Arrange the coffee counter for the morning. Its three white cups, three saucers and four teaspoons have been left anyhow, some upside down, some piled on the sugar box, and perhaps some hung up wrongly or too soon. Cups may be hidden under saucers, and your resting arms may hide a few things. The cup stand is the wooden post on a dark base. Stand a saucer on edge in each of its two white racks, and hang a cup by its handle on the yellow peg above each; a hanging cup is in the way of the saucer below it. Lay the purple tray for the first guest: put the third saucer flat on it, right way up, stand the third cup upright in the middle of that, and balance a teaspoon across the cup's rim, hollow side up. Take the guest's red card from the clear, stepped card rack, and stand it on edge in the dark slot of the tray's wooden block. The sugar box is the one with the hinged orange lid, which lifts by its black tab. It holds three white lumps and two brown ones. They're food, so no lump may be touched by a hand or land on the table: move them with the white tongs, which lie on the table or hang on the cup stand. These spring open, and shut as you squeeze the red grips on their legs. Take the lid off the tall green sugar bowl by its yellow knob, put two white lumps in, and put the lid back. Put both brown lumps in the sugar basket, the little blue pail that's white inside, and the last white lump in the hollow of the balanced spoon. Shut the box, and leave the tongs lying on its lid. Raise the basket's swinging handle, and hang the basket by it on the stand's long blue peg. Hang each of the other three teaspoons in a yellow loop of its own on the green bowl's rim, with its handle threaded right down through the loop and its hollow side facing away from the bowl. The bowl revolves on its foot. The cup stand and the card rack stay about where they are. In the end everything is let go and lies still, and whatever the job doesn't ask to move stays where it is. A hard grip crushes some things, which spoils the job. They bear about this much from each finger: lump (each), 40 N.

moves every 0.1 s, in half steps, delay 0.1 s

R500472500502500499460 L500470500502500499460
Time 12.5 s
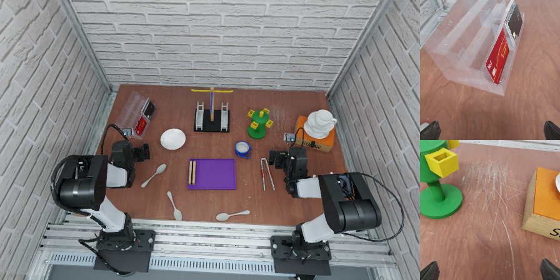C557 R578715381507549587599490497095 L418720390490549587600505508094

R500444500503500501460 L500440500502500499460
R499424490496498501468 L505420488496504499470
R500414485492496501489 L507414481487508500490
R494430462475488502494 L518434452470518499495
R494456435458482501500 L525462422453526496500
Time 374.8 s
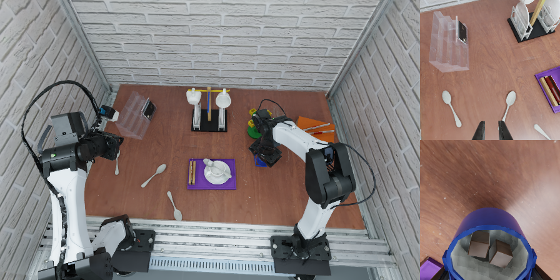C557 R554717366502600503569501428067 L428664358525571566594500465014

R510504499
R506502500
hold
hold
hold
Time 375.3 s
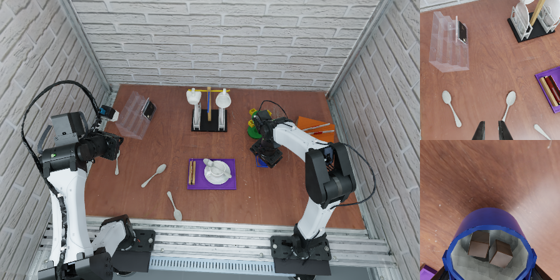C557 R555718366504600504568500427067 L428664358525571566594500465014

hold
hold
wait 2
R499514498
R499524496
R497532499
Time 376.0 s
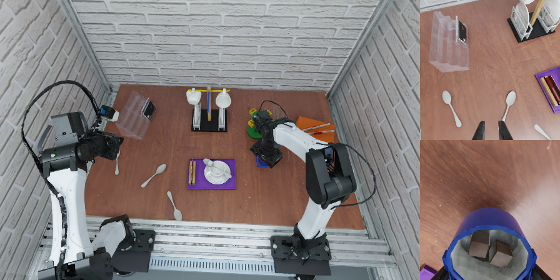C557 R555719366504600504568500427067 L428664358525571566594500465014

R497528503
R496526506
R496528506
R497530503
R496528501
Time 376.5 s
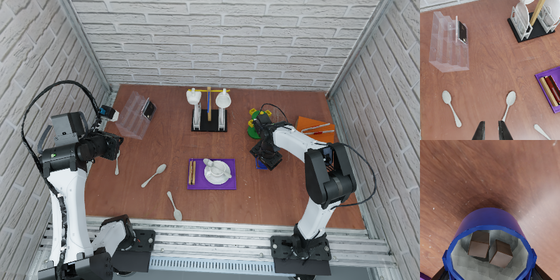C557 R556722366504600506568502427067 L428664358525571566594500465014

R496532499
R497534499493500498500
R497532499493500498500
R497528499493500498500
R497522499
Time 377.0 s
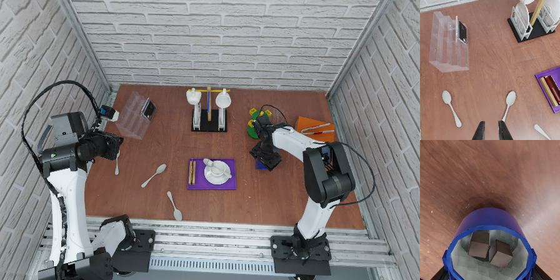C557 R555724366504600506568502427067 L428664358525571566594500465014

R497522497
R497522497
R499522496
R499518496
R497510499
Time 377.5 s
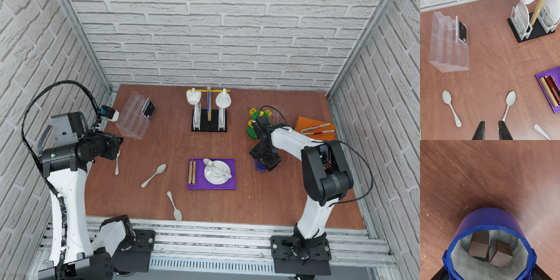C557 R555726366504600505568501427067 L428664358525571566594500465014

R497502499500500500515
R498500501500500500515
R500500500500500500511
hold
hold
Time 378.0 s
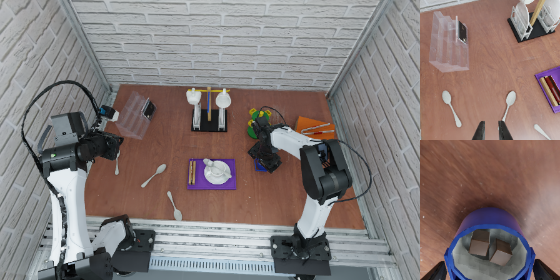C557 R555727366504600504568500426081 L428664358525571566594500465014

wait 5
R499488498
R499476498
R499458492497500499500
R501438489497500499500
R499418490496476495500
R499404490495454491500
R498420492492424488500
R498446492488406483500
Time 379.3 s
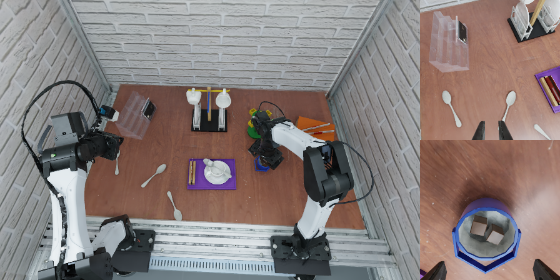C557 R556718366507600501575496434082 L428664358525571566594500465014

R501470489483390478500
R502482493480382477500
R499490498479378475500
R498496501479376473500
R498494501477374474500
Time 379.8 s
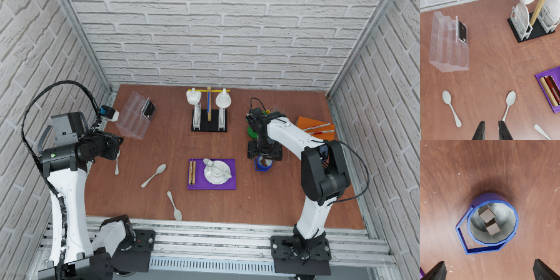C557 R555714367518598500598482491082 L428664358525571566594500465014

R498492501477374474500
R497492505477376474500
R496494506479376473500
R496496506479376473500
R496498506479376473500
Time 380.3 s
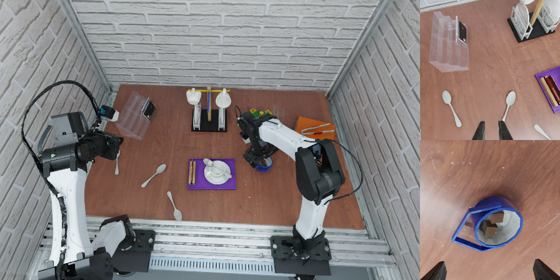C557 R553714368531595505574473561082 L428664358525571566594500465014

R497502503478376471500
R495498504478374471500
R493492504481376473500
R491486505482376476500
R489482506485382480500
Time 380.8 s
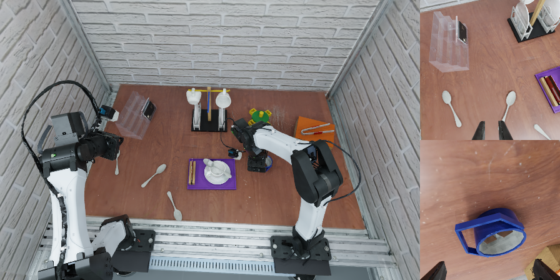C557 R551718369537592515510480597082 L428664358525571566594500465014

R487482506485386480500
R487484506488394481500
R489486504488400481500
R494486500491422484500
R495486497494442489500
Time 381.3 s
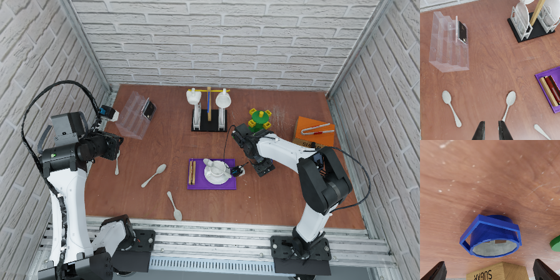C557 R549718367533590527449493586082 L428664358525571566594500465014

R495486497498462492500
R495486497499476496500
R496486499501486497500
R496486499502490499500
R497486499502492499500
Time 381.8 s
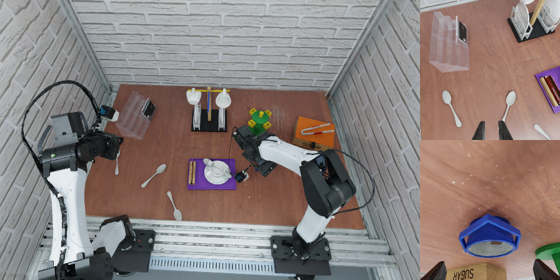C557 R549718367531590530435498576082 L428664358525571566594500465014

R497486497502494499500
R497488497
R499492496
R503498497
R503500497
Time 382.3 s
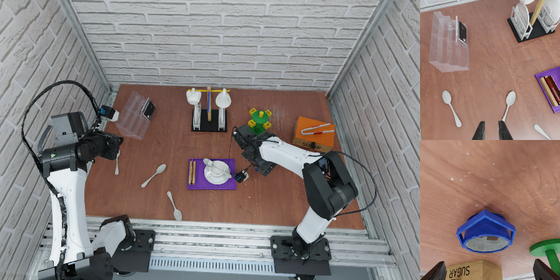C557 R548716367530590532432496574082 L428664358525571566594500465014

hold
R506518500
R509534503499500498500
R509534503
R506534513
